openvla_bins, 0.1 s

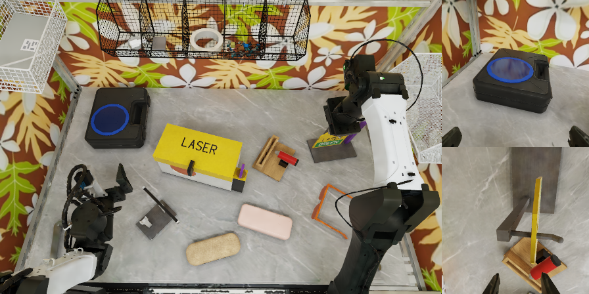R 319 -62 759, 2 25 97, 14 96 -25, 38. L -332 70 743, -20 -80 57, 97 -23 3, 93. Camera 834, 1 -46 -89

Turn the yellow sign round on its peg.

128 128 128 129 128 128 100 128 128 128 128 128 128 255
